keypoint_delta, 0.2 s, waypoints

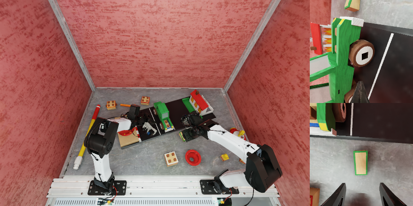R 214 801 394, -13 94 33, 91 -2 42, 52. L 5 827 498, 81 53 26, -43 83 -36, 0. Camera 886, 1 78 63, 100 -1 0

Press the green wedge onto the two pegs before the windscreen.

R501502502497497505488499503 L500500500
